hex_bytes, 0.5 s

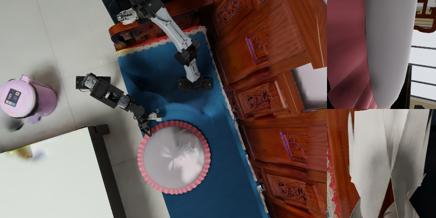R -126 1028 502, -29 91 30, -26 -37 89, 19. L -86 1286 -92, 43 28 -86, 14 -96 -24, 55. Camera 1319, 0 100 4, 100 0 0

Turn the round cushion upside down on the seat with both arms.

7F97F87FA80F803806FFF7FF8068048008008006A0
